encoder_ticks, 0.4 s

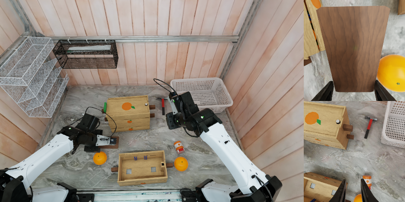R joints 28 71 77 -58 2 11, 286 -161 259, 55 25 -79, 31 -95 -8, 24. L joints -23 72 50 -47 -1 71, 253 199 97, 32 -13 -94, -94 5 -33, 61. Camera -119 -62 882, 63 -1 -77, -2 -100 0
2371,2856,2923,1386,2076,2168,24,1786,2865,2611,1517,2042,2855,61

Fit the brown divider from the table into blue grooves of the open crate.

2485,3102,3257,1019,2073,2170,24,1588,2785,2569,1701,1972,2797,56
